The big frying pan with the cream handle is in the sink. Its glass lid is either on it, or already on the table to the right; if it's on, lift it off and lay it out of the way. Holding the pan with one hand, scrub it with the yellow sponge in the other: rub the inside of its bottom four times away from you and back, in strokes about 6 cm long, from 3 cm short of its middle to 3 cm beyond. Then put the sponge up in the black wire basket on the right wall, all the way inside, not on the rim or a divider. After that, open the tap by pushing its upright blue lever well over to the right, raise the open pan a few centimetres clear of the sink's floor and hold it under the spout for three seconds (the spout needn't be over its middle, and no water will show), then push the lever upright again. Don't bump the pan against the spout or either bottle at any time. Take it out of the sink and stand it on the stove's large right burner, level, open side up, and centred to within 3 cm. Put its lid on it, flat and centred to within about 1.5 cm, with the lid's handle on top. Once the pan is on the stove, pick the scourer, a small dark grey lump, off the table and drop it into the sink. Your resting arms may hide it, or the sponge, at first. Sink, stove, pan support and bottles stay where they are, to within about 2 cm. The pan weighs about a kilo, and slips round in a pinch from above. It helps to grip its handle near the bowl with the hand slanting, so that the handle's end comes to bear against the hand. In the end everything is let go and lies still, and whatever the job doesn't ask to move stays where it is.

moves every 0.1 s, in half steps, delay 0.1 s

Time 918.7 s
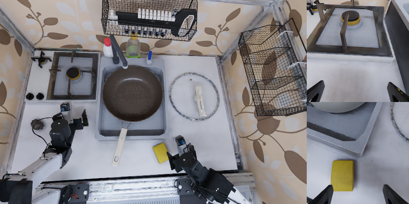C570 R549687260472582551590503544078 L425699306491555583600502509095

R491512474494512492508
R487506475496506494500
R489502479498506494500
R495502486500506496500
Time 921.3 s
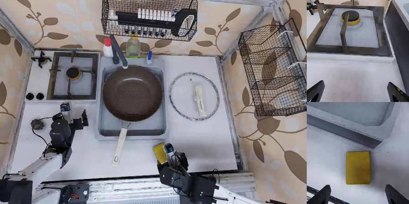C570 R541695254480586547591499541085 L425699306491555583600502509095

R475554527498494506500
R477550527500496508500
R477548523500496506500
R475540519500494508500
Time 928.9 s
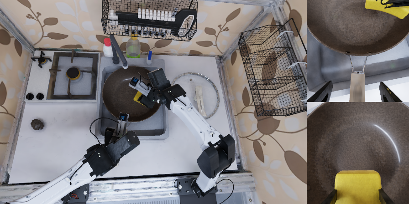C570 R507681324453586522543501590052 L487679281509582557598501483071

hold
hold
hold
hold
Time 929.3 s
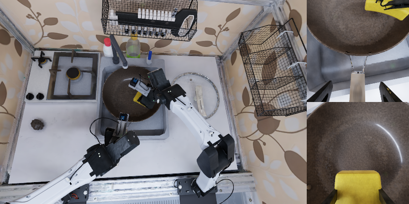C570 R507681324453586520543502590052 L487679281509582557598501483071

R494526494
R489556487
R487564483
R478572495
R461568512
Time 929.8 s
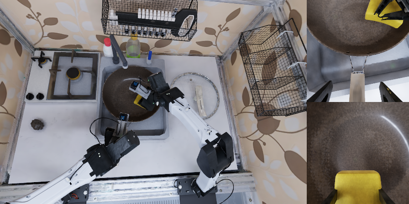C570 R507688323454587519543503590052 L487679281510582557598501483071

R455566516
R459568512 L500518498500500500493
R465554510 L502532496500500500493
R469542513 L500546494
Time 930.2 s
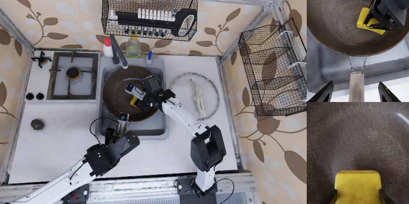C570 R502699325453586518542503591052 L488679282511581558598499483064

R473534511504504500490 L496554492
R478522509504504500490 L496546494
R480514509504504500490 L498542496498498504484
R479510511506504500490 L496540494498498504484
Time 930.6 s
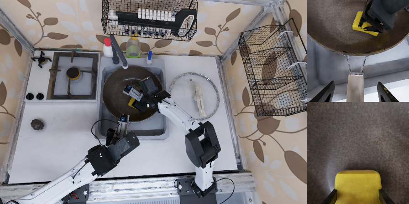C570 R500705325453587518542504591052 L488683282512581558598499482057

R479510511506504500490 L492544494498498506491
R480514509506504500490 L490546494498498506500
R480516507 L490544494498498506500
R480516507 L490542494498498506500
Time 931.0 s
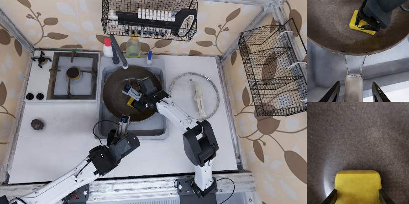C570 R498707326453586518542503591052 L488686281512581558598498482048

R482510507 L490536494498498506500
R484510503 L490532494498498506500
R488510501 L490528494498498506500
R490508500 L488526493498498508500
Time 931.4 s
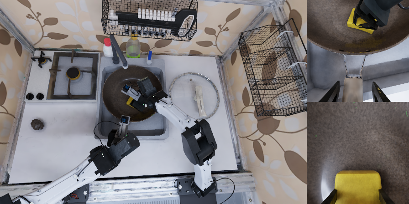C570 R497707327452586520542503591052 L489687282512580558598498482048

R490508500 L488528493496498508500
R490508500 L486528493496498508500
R492508498 L486524493498498508500
R494508498 L490512496
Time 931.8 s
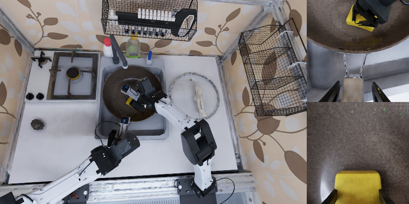C570 R496707328453586521543502590052 L488690281511581557598499482048

R498508496 L496502500
R500508496 L496504500
R502506496 L496504498
R502506496 L496504498
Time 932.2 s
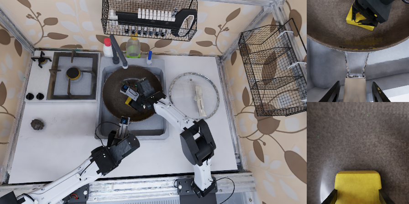C570 R496707328453585522544501590052 L488690281510581558599500483048

R502506494 L496504498
R502504494 L496504498
R502504494 L496504498
R502504494 L498504498
R502504494 L498504498
R502504494 L498504498
R504504496 L498504498498500502460
R504504494 L498504498498500502460
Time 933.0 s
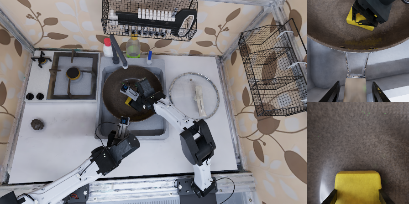C570 R495707328453585522544501590052 L487690281509581558599501483029

R504504494 L498504498498500502472
R504504496 L498504498498500500473
R504504496 L498502498498500500473
R504504496 L498502498498500500473
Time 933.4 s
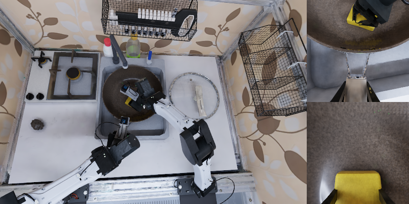C570 R495708327452585522543501590052 L487690281509581558599501483028

R504504502
R504504508
R502504534 L498504498
R501504562
R498502584
R506506592
R514510579
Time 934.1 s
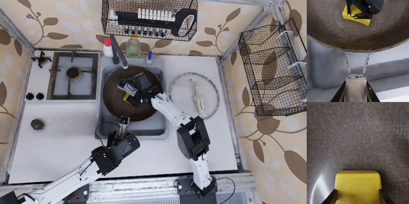C570 R492707334452585520542503591052 L487690281509581558599501483028

R519510565
R523510531
R522508507 L500502496
R523506477 L500502496
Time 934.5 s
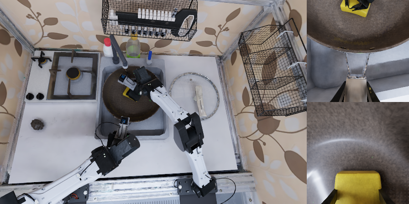C570 R492707341451585519542504591052 L487690281509581558599501483028

R524506451 L500502498
R523506431498504494490
R522508421496504492490
R513508431494504494490
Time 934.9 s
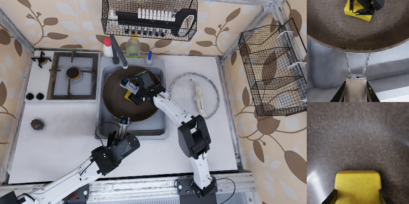C570 R494707335450584523542500591052 L487690281509581558599501483028

R509508440494504494490
R505508474494504496490
R504504498494504496490
R503504528494504496490
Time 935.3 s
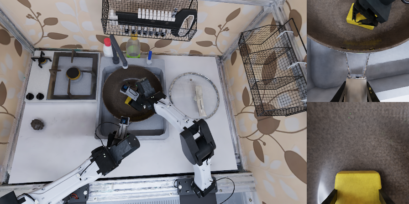C570 R495707328451584523542499591052 L487690281509581558599501483028

R501504556494504496490
R502502580
R504506588
R516508577
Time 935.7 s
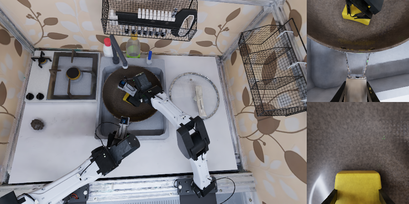C570 R492707335452585520542502591052 L487690281509581558599501483028

R521512561
R523510527
R522508507
R525506477
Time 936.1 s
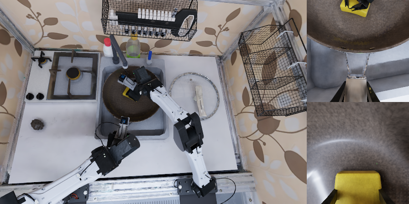C570 R491707341451585519542503591052 L487690281509581558599501483028

R526506451
R525504429498504494490
R522506421496506494490
R513508431496504494490
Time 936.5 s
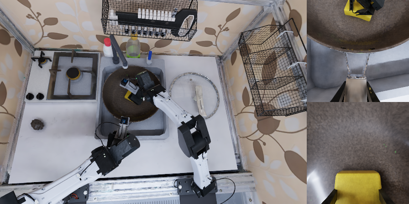C570 R495707335451584522542500591052 L487690281509581558599501483028

R507508440494504496490
R505508474494504496490
R504504500494504496490
R503502530494504496490
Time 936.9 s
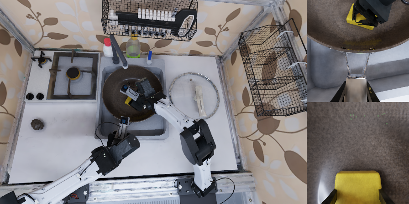C570 R495707328451584523542500591052 L487690281509581558599501483028

R502502552494504496490
R504502552
R506506552
R513506553
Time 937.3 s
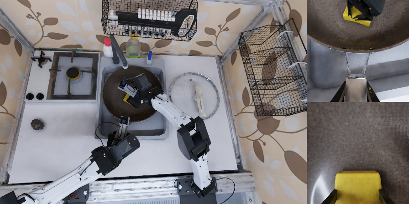C570 R493708332452586519542503591052 L487690281509581558599501483028

R513504561
R517506557
R520506545
R520506541
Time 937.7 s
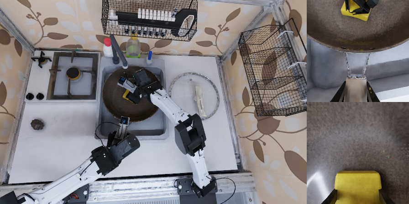C570 R492707337452586518541504591052 L487690281509581558599501483028

R520506539504504496490
R520506543504504498490
R522506543504504498490
R523506531504504496490
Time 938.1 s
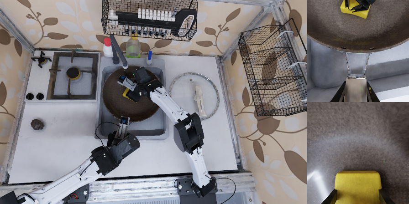C570 R491707340451586517541504591052 L487690281509581558599501483028

R523506519504506496490
R521506517504506496490
R521506517504506496490
R521506517504506496490
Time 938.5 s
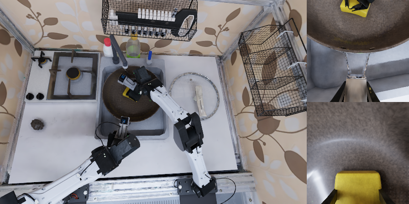C570 R491707341451585518540504591052 L487690281509581558599501484028

R523506515504506496490
R523506515502506496490
R523506515502506494490
R521506515502506494490
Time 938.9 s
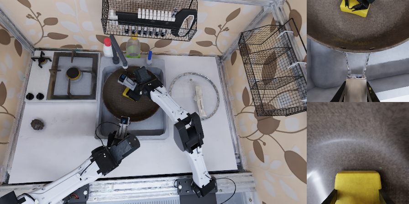C570 R491708341451585518541504591052 L487690281509581558599501484028

R521504513502506496490
R519504513502504496490
R518504511500504496490
R516504509
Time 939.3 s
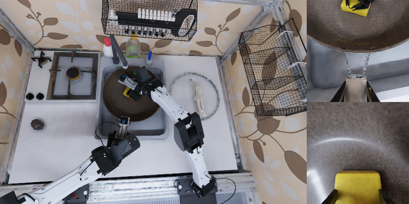C570 R492708342451585519541503591052 L487690281509581558599501484028

R512504505
R508504502
R506504502
R504502502
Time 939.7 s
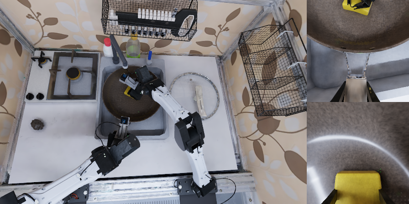C570 R493708342451585520542503591052 L487690281509581558599501484028

hold
hold
hold
hold
hold
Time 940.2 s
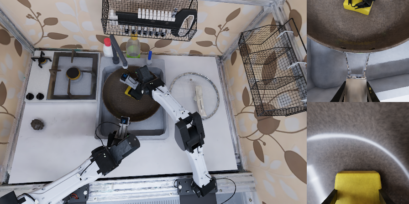C570 R494708343453586520543502590052 L487690281509581558599501484028

R496502500
R494502498
R494502498
R494504496
R494504492
R495504486
R496504460
R497504432
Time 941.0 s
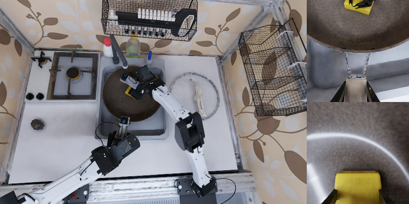C570 R495708343453586521543501590052 L487690281509581558599501484028

R496502410
R495504392494498498490
R487504399492496500490
R479504405490494500490
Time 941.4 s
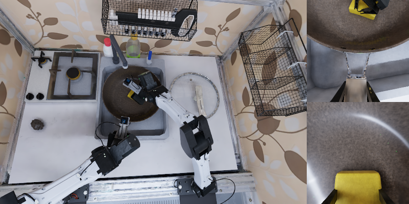C570 R499707337454585527546497589052 L487690281509581558599501484028

R473504437488492501490
R472504457486490503490
R471504487486490503490
R469504515488490503490
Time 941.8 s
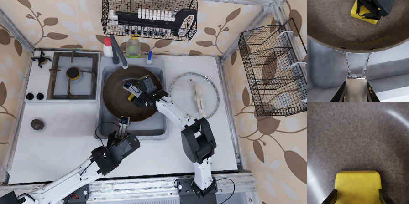C570 R499707334456586527547497588052 L487690281509581558599501484028

R468504537490490506490
R472504549494490506490
R480504541496490506490
R486506531496490504490
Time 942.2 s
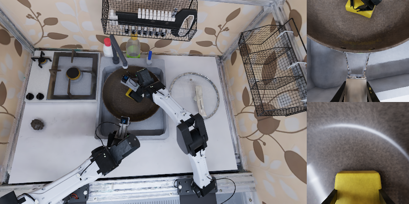C570 R496707341455586523546500589052 L487690281509581558599501484028

R490506500498492502490
R489504483500494502490
R490504457502496504490
R491504432
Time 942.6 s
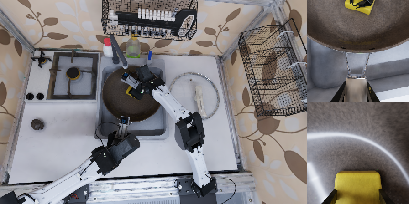C570 R495708343454586521544502590052 L487690281509581558599500484028

R492502408
R493502392494496500490
R483504397492494500490
R477504405490492502490
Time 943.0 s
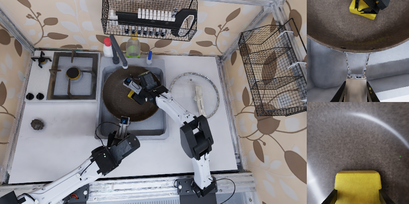C570 R499707337454585527547497588052 L487690281509581558599500484028

R472492425488492503490
R473480435488490503490
R497440438492496500490
R523400437498502498490
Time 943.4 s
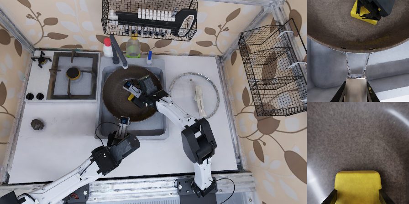C570 R500707333456585528548496588052 L487690281509581558599500484028

R545362438504510498490
R552332454514514501490
R519350479520508509490
R525346489523510511490
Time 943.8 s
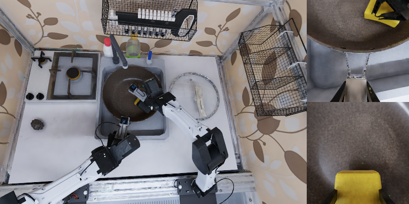C570 R509696324466590528553494585052 L487690281509581558599500484028

R539352486524514509490
R559342479526518507490
R537360484526512509490
R539354482528512509490
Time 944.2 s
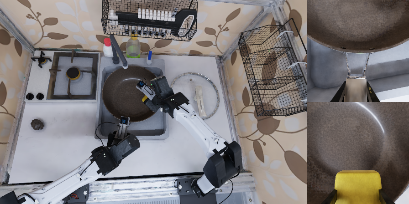C570 R520682323472588537560486579052 L487690281509581558599500484028

R547360478528514507490
R565350473530520505490
R577334474534522506490
R547366476530514509490
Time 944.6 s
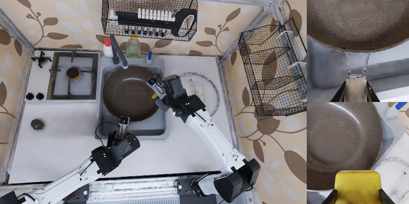C570 R531667321481586547567476571052 L487690281509581558599500483028

R547370476530514507490
R553366479530516507490
R569344477536520506490
R547354482536512510490
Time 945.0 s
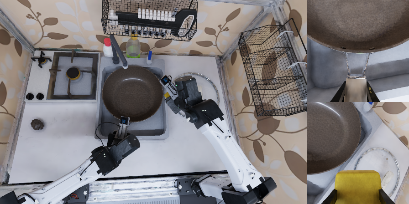C570 R544656318491584554572468561052 L487690281509581558599500483028

R547346478538512510490
R553348475536514508490
R571340473538518504490
R549362474536510506490
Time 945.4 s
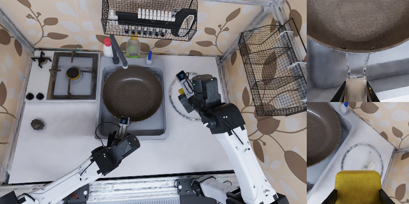C570 R556641317500578562578460549052 L487690281509581558599500483028

R552360468536510506490
R558356467536510504490
R576340468540516500490
R549364470536508502490
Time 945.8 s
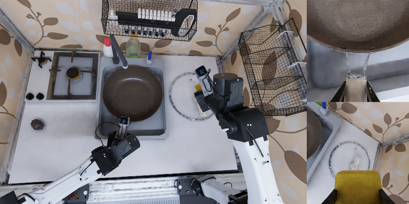C570 R570625315512571569582453533052 L487690281509581558599500483028

R550368466536506500490
R556368465534508498490
R543382470532504500490
R513408477528498501490
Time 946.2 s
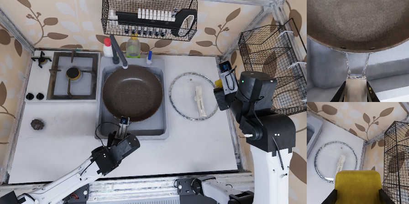C570 R583611311523564574583448519052 L487690281509581558599500483028

R485444483520490503490
R477454487518488505490
R477452489522488507490
R476450491522488507490
